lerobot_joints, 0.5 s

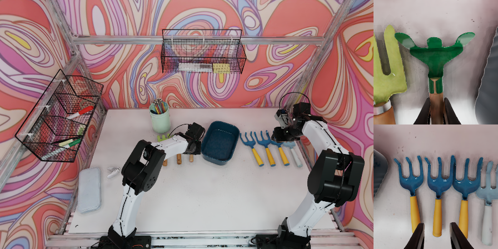R joints -12 104 85 -49 -10 -16, 423 -367 138, 40 10 -91, 10 -99 -6, 33. L joints -35 124 87 -26 -10 -26, 431 37 27, 46 -11 -88, -13 -99 6, 17. Camera -123 67 899, 64 -1 -77, -1 -100 0
{"right_j1.pos": -12.1, "right_j2.pos": 104.1, "right_j3.pos": 84.9, "right_j4.pos": -48.7, "right_j5.pos": -10.5, "right_j6.pos": -16.0, "right_grip.pos": 34, "left_j1.pos": -34.9, "left_j2.pos": 124.1, "left_j3.pos": 87.0, "left_j4.pos": -25.9, "left_j5.pos": -10.0, "left_j6.pos": -26.5, "left_grip.pos": 18}

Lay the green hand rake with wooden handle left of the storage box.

{"right_j1.pos": -12.1, "right_j2.pos": 104.1, "right_j3.pos": 84.9, "right_j4.pos": -48.7, "right_j5.pos": -10.5, "right_j6.pos": -16.0, "right_grip.pos": 34, "left_j1.pos": -34.5, "left_j2.pos": 123.9, "left_j3.pos": 86.8, "left_j4.pos": -24.8, "left_j5.pos": -9.2, "left_j6.pos": -26.9, "left_grip.pos": 0}
